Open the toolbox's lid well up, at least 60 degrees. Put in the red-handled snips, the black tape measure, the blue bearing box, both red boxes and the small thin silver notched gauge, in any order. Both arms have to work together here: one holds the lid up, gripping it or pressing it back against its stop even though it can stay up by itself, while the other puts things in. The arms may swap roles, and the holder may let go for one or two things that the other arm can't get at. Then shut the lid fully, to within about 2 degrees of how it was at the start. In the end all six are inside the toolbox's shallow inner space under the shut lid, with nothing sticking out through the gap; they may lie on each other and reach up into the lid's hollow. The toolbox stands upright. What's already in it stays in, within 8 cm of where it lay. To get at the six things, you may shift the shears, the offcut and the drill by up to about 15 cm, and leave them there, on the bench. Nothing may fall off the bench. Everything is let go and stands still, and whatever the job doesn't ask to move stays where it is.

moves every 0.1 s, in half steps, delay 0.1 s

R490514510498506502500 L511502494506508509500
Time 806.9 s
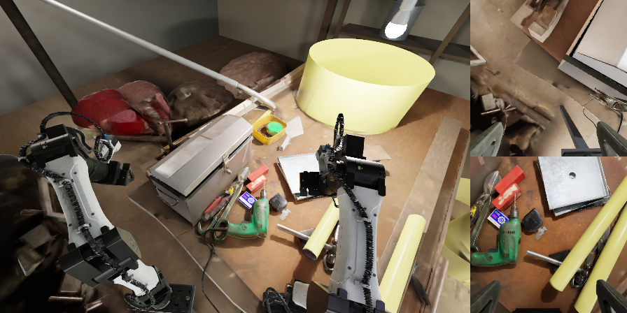C547 R561634339503589546600499495094 L399636348505589546600498495094

R480528520498512502500 L524504489514516518500
R460552543495522507487 L546504476528532535495
R451564561497532507487 L563484469546546554495
R448572576500542508485 L569472469556556564493
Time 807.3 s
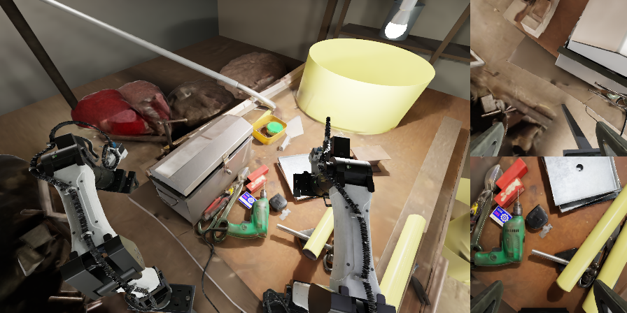C547 R555640341502591542600501493086 L404642345504588547599502487091

R452576583500548508492 L565468477561558569495
R455574587502552508487 L559474488559558570494
R453572587504554507491 L560480492559560570500
R450574584504552509486 L562478491559560570494
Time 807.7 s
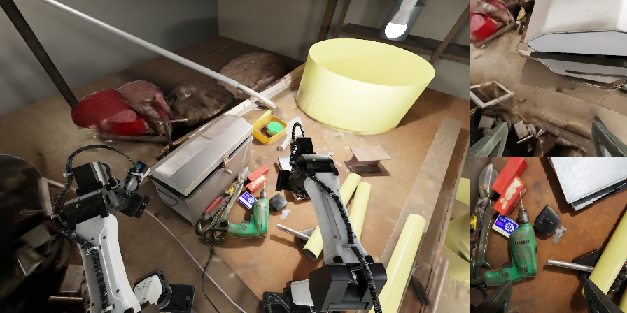C547 R545654351505593535597504476068 L417643337497574567587535465084

R449574582504552509491 L565472487561560569495
R449576582504552509489 L572468485561562569494
R445578581502550508494 L576468484561562567500
R443574581504546507500 L577470488561562567494
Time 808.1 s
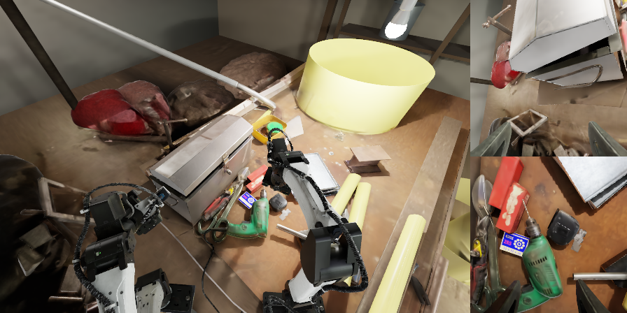C547 R536668362508595530590506457053 L428645332499554584559568456077

R442566585506544507500 L576474491560562565500
R440560588507542507500 L569480506560560565494
R440560588507540507500 L563482520562560565495
R439566582506538507500 L551482539559554559495
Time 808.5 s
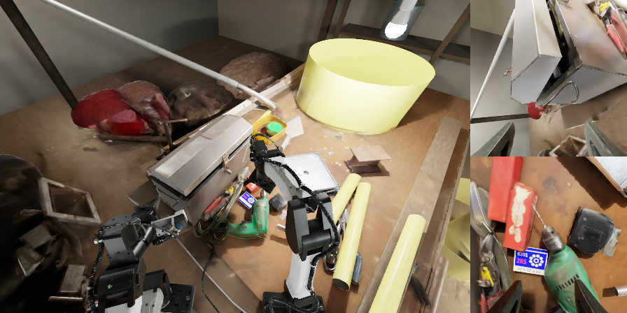C547 R526682373510596525580507441052 L439649330514536592522590462069

R440570578503538505500 L541478549556548552500
R456560564503530504500 L533464542552540542500
R471552549504524501500 L528458535544532534500
R489528527504516499500 L519456523535522523500
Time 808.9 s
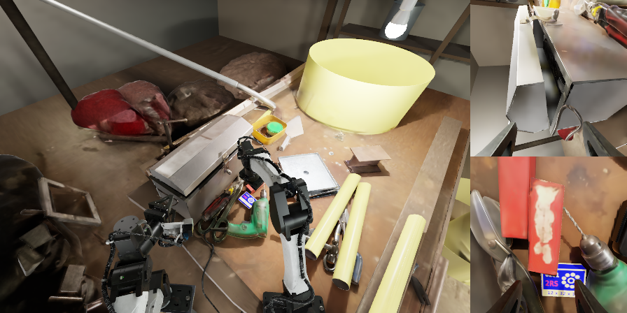C547 R517694383510597522571509430052 L445653337527526593496597475066

R498508519506512499500 L513458512528514515500
R497496517506506499500 L509464504520510510500
R499496515505504497500 L506470501516508507500
R498496513504504497500 L504476501513506505500
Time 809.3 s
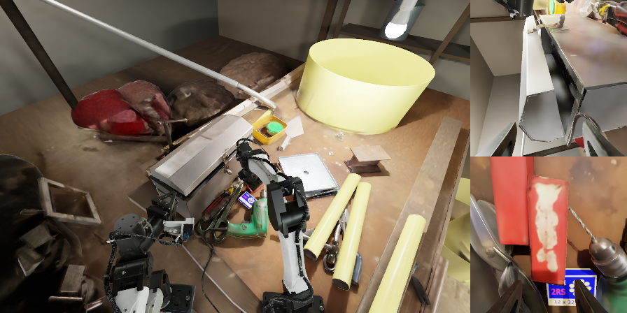C547 R516697384510597522567510427052 L446651339532520593488598483066

R500496510504504497500 L504478501511504504500
R500500508 L504482501509502502500
R500506502 L502488500
R500508498 L502494500
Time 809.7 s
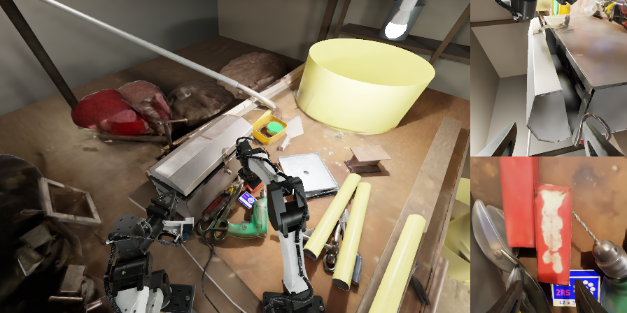C547 R516695386510596524566512426052 L446648339533516593486598487066

R500504498 L502496500
hold
hold
hold
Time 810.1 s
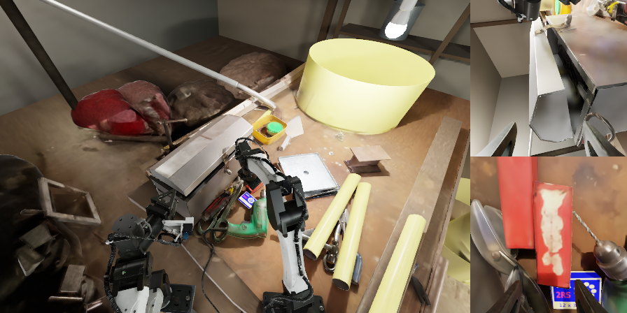C547 R516696386511596524566511426052 L446648339533516593486598489066

R505520505500498498504 L506500509
R510540510 L512502520
R511556514 L518504539
R515566513 L513506554500492498500
R515558505 L507506556500488498500
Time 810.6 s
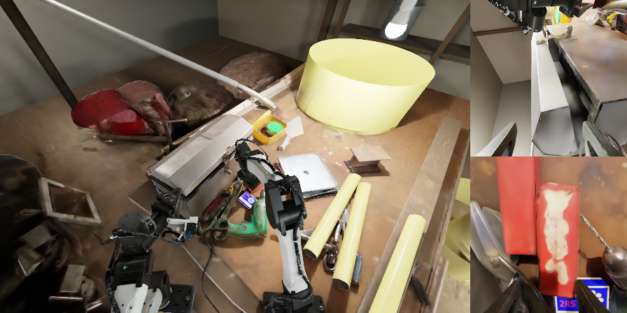C547 R515700388511596525566511426055 L451648341539516591484598489066

R515556501 L500500549502484498500
R515556501 L494492538505484497500
R515556501 L492488530505484497500
R515556501 L486496519505486495478
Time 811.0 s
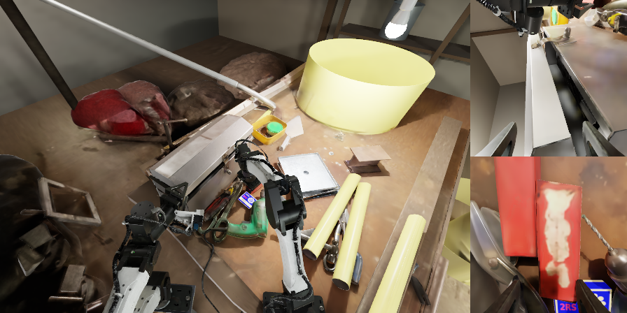C547 R515700388511596525566512426055 L454650348537518591483598488066

R515556501 L486506511503488495478
R515556501496498499472 L485506505503490495464
R515556501496498499472 L487498505503492495475
R512556500496498501484 L487500505501492496477
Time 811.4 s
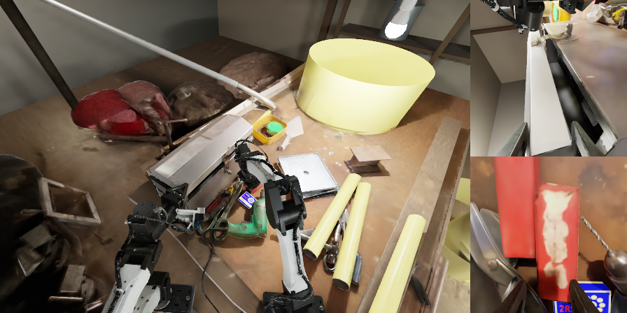C547 R516700388512596526566511426036 L454650349536517592483598489044

R510552498495498503500 L489500504501492496477
R510552498495498503500 L489500504501492496477
R509552496495498503500 L489500504501492496490
R511542494495500503500 L487490507498492490490
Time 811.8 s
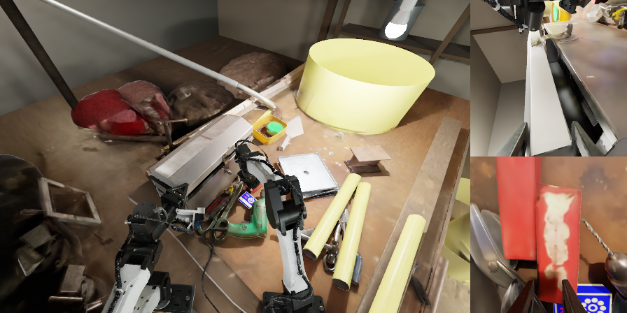C547 R516701388512596527567512427028 L454650349536517592483598489044

R511532492495500503500 L483478508492492483490
R511502492493500504500 L476454513484492471490
R511472492493500504500 L468430521475490458490
R511428494493500504500 L453406530464488442490
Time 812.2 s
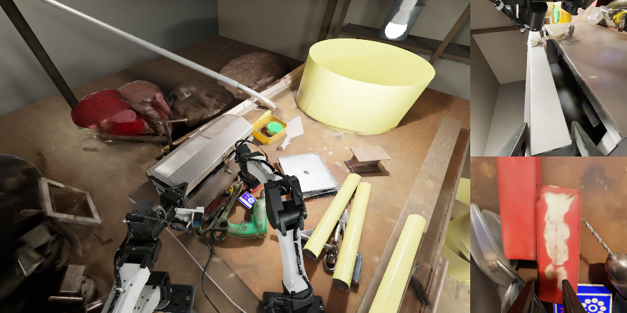C547 R516700388512596527567512427028 L454648350538518591488598486044

R511384494495500503500 L443398538459488437490
R490374473496482503500 L432400547456488434490
R474388444494466501500 L425408550454488434490
R449384408494442499500 L418420556454488436490
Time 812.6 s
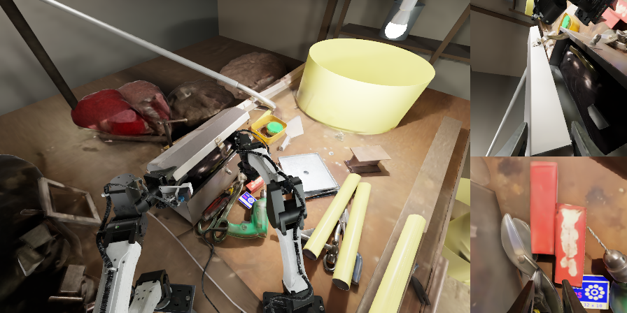C547 R515689392511595530568514428028 L447632355543524587519592465044

R423350395500422502500 L414430558454488436490
R433366414503436504500 L409444562455490438490
R460404437503458504500 L407454562455492438490
R492450459496480503500 L403468565455494438490
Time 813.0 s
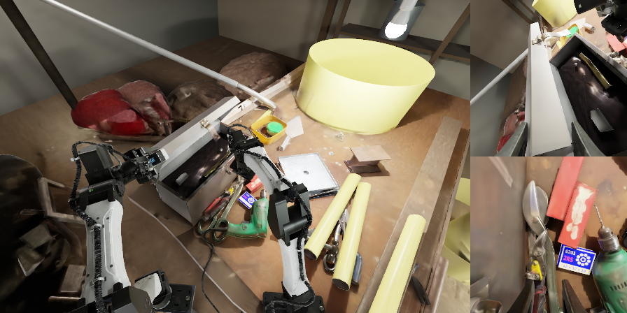C547 R506674382503595533586514451028 L433620364549529582549569447044

R506472470494490501500 L403480565455494438490
R505472474496492503500 L412500561458496443490
R505470476497494505500 L425508552461498451490
R504470481499496504500 L446516538470500463490
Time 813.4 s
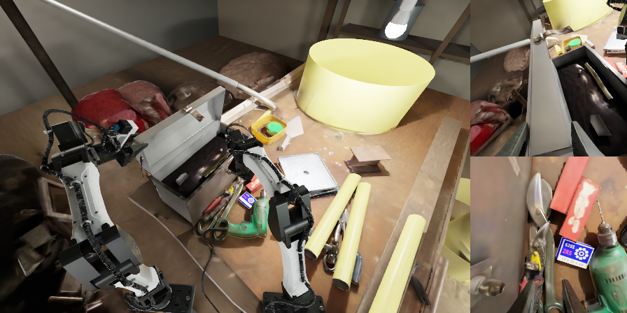C547 R505673380502595531589512456028 L417615375555529578569536437043

R505470487 L462518526478502472490
R505474493 L482516512486502482490
R504484499 L493514504490502490490
R502496502 L498514500493502493490
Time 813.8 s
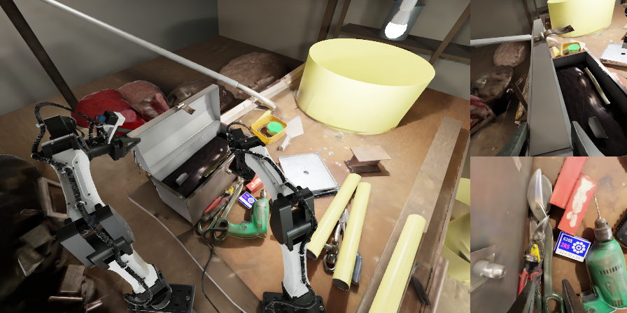C547 R505670378500595530589514457028 L410616379558529576574521435043

R501502504 L498514500493502495490
R499502504 L500514500493502495490
R499502504 L500514500493502495490
R499502504 L500512498495502495490
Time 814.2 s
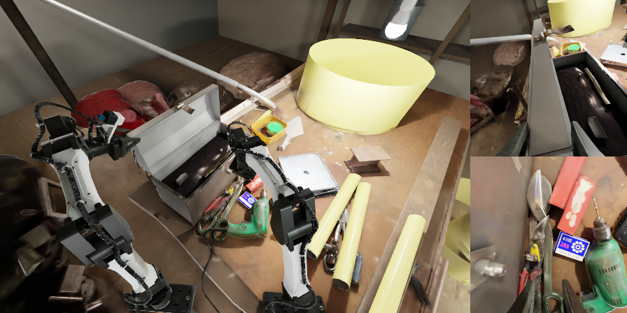C547 R505669377500595530589514457028 L410616380559529576574520435043

R499502504 L502512498495502495490
L504512497495502497490
L504512497
L502510498
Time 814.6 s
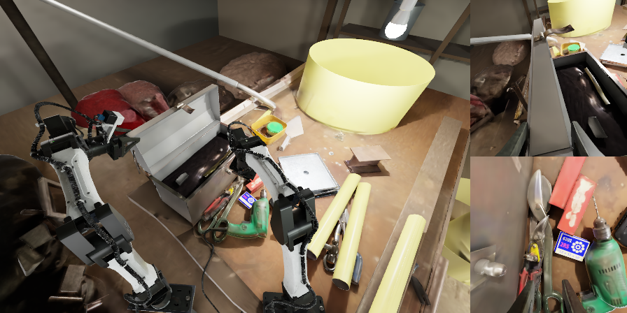C547 R505669377500595530589514457028 L410616380559529576574519435043

L502510498
L502510498
L504510497
L504510497
L504510497
L504510497
L502510498
L504510497
R513520502498514498514 L504510497
R523534503496530499514 L504510497
R546570515494554499523 L504510497
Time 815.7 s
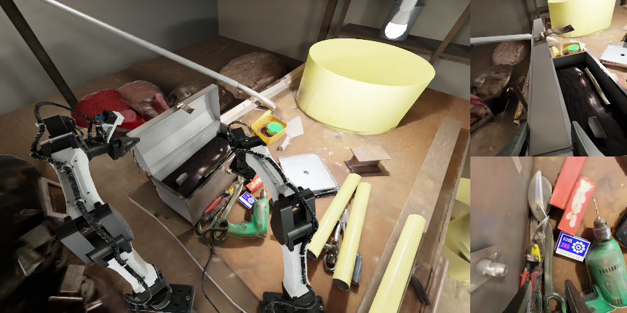C547 R506669378500595531588515455037 L410616380559529576574519435043

R564606524489574496515 L504510497
R560636533489562494508 L504510497
R545644540495544495500 L504510497
R526620536501524496500 L504510497
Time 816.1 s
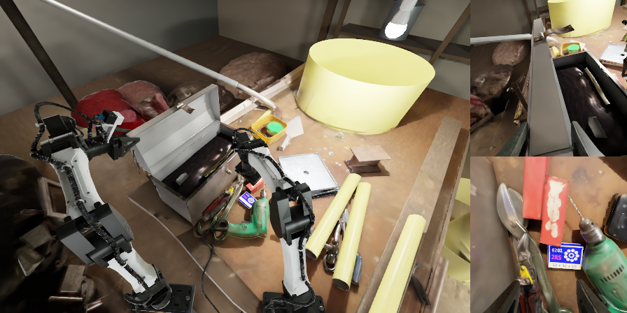C547 R513682380508597523572510432055 L410616380559529576574519435043

R514594536508512498500 L504510497
R506556531510506498500 L504510497
R504538522508504498500 L504510497
R505526513505504497500 L504510497
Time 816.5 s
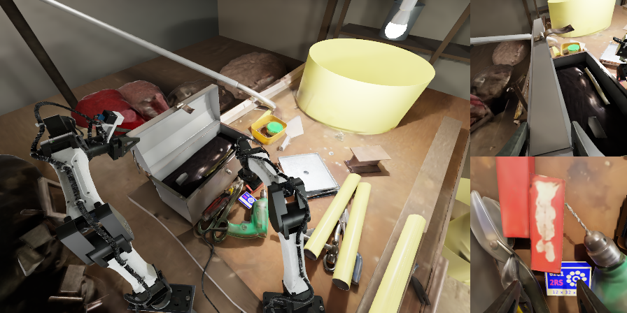C547 R515693383509597522568510427055 L410616380559529576574519435043

R506526507 L504510497
R507526503 L504510497
R508526500 L504510497
R506524499 L504510497
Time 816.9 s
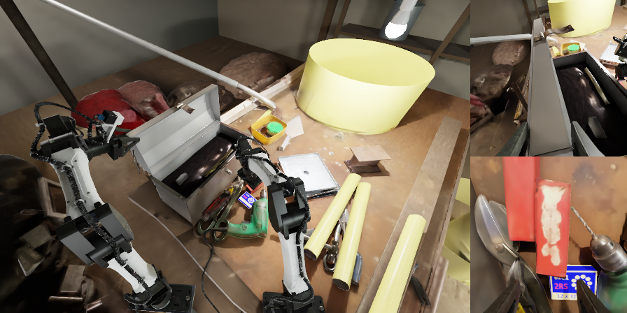C547 R515694385509596525568512427055 L410616380559529576574519435043

R504516499 L504510497
R502508502 L504510497
L504510497
L504510497
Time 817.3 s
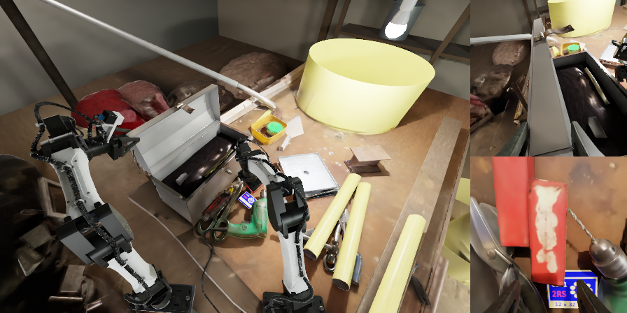C547 R516697385511596524567511426055 L410616380559529576574519435043

L504510497
L504510497
R504518507 L504510497
R508538517498504500500 L504510497
R510552520 L504510497
R510556520 L504510497
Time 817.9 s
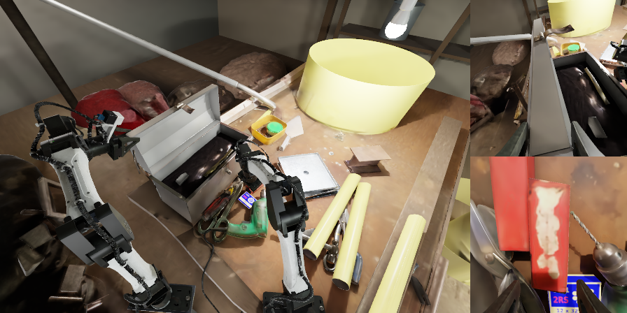C547 R517700386512596523566510426055 L410616380559529576574519435043

R508538517 L504510497
R502524512 L504510497
R500510508 L504510497
R499504506 L504510497
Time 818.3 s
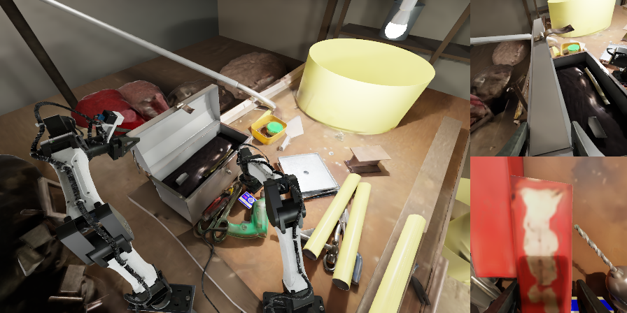C547 R518707387512597523565509425055 L409616380559529576574519435043

R499502504 L504510497
L504510497
R500502502500498500471 L504510497
R500502500500498500471 L504510497
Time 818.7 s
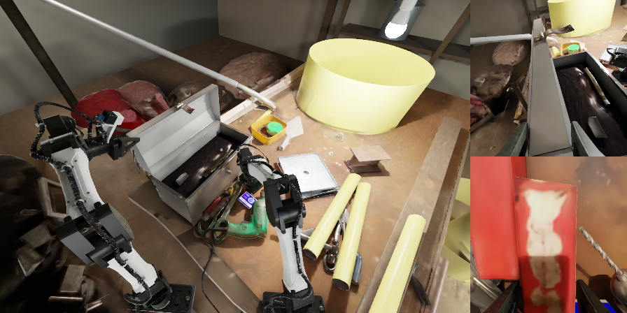C547 R518707388512596524565510425049 L409616380559529576574519435043

R500502500500498500484 L504510497
R500502500500498500485 L504510497
R500502500500498500485 L504510497
R500502500500498500485 L504510497
R502492500 L504510497
R502482498 L504510497
R502452498 L504510497
R502422498 L504510497
R500378500 L504510497
R498338502 L504510497
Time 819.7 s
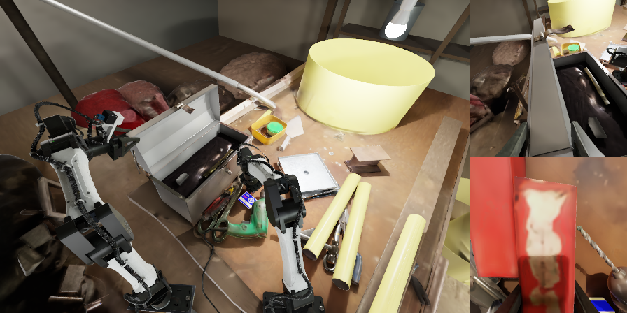C547 R518705388512597523565509425042 L409616380559529576574519435043

R500360498 L504510497
R500398492 L504510497
R504438481 L504510497
R503448477 L504510497
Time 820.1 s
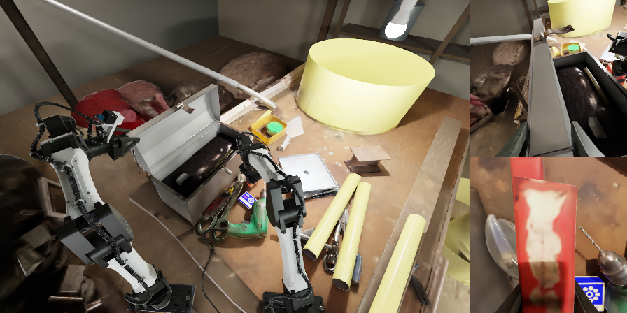C547 R517693390512596524565511425042 L409616380559529576574519435043

R501446485 L504510497
R499444494 L504510497
R498448500507500505490 L504510497
R496462503507500505490 L504510497
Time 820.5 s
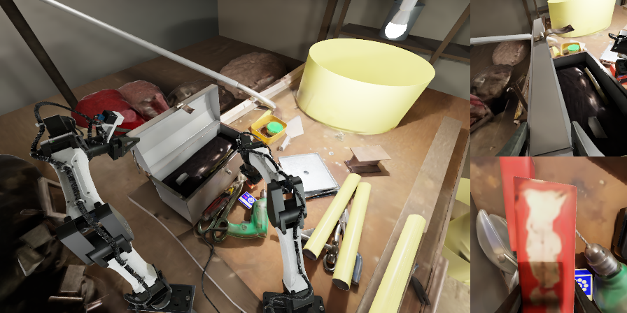C547 R518690388513597522566508425042 L409616380559529576574519435043

R496486501 L504510497
R498506498 L504510497
R498514500 L504510497
R498514500 L504510497
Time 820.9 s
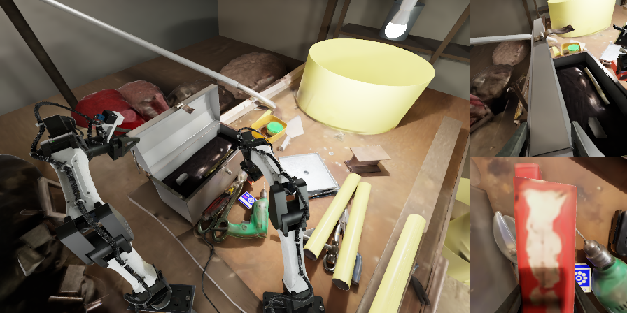C547 R518684388512596525566511425042 L409616380559529576574519435043

R498514502 L504510497
R498514502 L504510497
R500514502 L504510497
R500512502 L504510497
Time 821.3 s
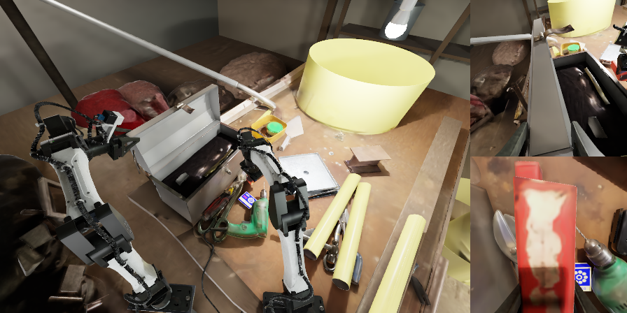C547 R518684388511596525566512425042 L409616380559529576574519435043

R500512502 L504510497
R500512502 L504510497
R486482491500480498490 L502504500
R471452479502462498490 L500500500500500500490
R445402462508432498490
R428352447513410502490
R405312436519394504490
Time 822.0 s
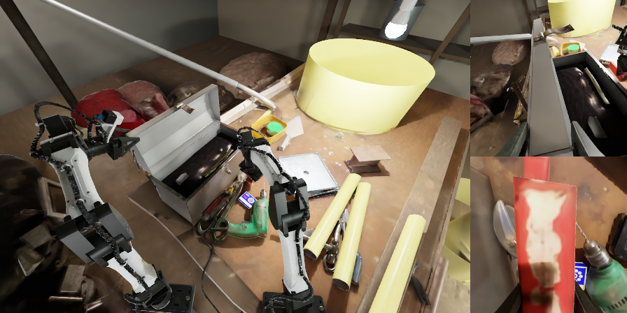C547 R516682386508597524577509437042 L409616380559529575574519435043

R392296432524386507490
R380332431522382506490
R371380427515382501490
R350436425514380499490
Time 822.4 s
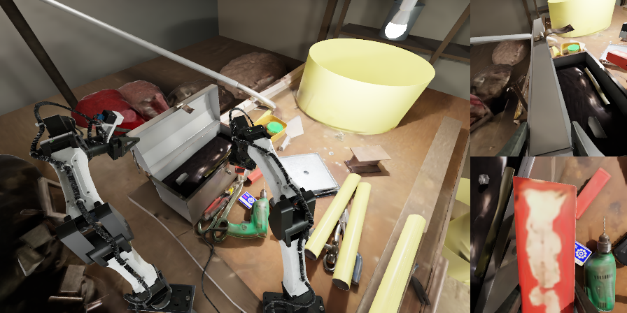C547 R500655380489593535598517486042 L409616380559529575574519435043

R330474429516380501490
R316508438519382502490
R308512450526382507490
R307510464535384513490
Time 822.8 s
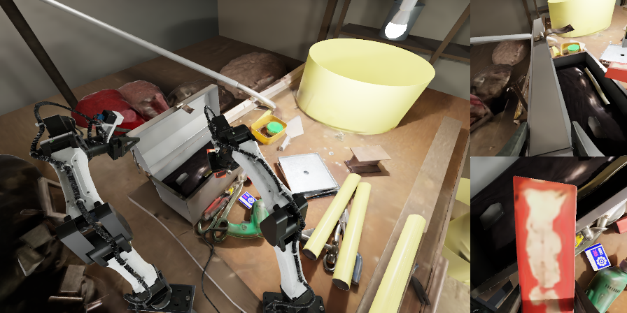C547 R478650369471591529589515542042 L409616380559529575574519435043

R305502475543384522490
R346518485530412518490
R384536493517440513490
R428550498505466505490
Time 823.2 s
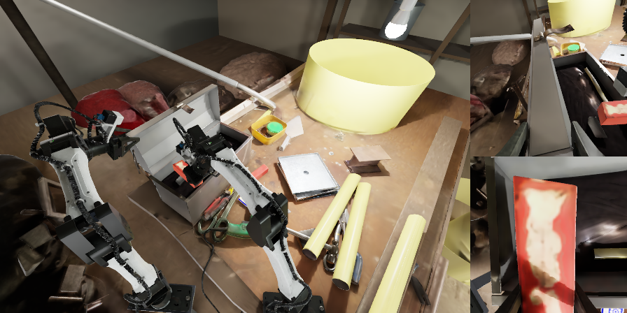C547 R455657363458589519558511581042 L409616380559529575574519435043

R455556501500480500490
R463540499498486502490
R465530497499490504490
R467520497499492506490
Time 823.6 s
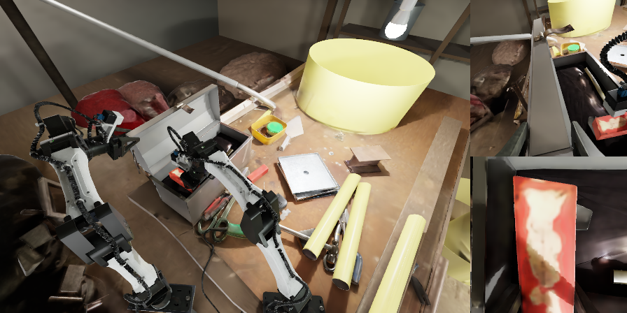C547 R452666364460591513552510585042 L409616380559529575574519435043

R466510495502492508490
R468502494502492508490
R468502494502492510490
R468502494502492510515
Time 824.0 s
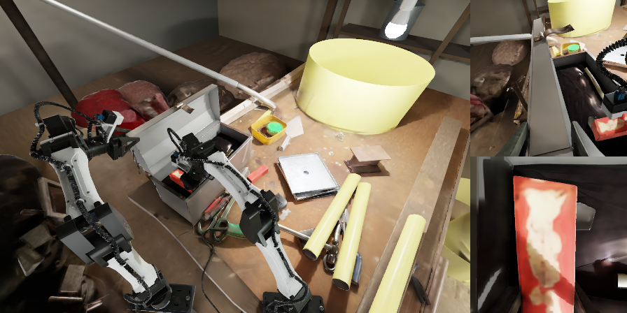C547 R452668364461591512552511585042 L409616380559529575574519435043

R468502494502492510515
R470500494502494508513
R480504492
R493508495
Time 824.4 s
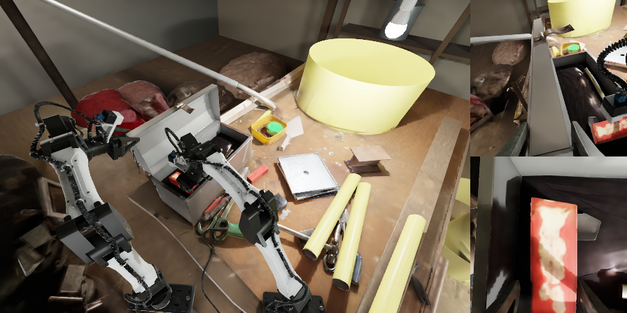C547 R449667363457589513549511587056 L409616380559529575574519435043

R500508500
R502508500
R502506500
R502506500
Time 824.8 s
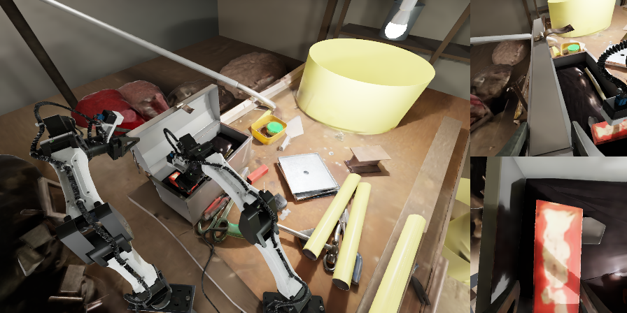C547 R448667363456589512548512587056 L409616380559529575574519435043

R502506500
R504504499
R504502499
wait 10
R506476499502500502500
R509456496505500505500
R537432492502512502500
R565408489498524500500
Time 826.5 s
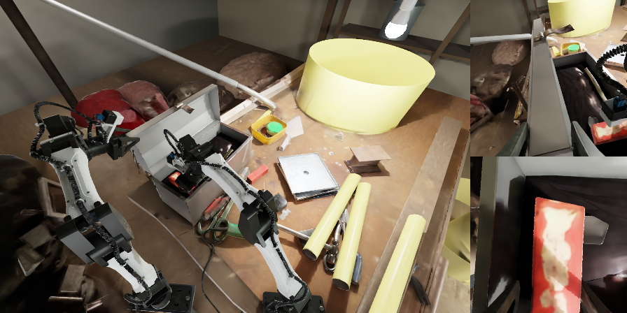C547 R448668363457590511548512587056 L409616380559529575574519435043

R614412489492554500500
R657416498492580500500
R688448508492596500505
R686478523494604499505
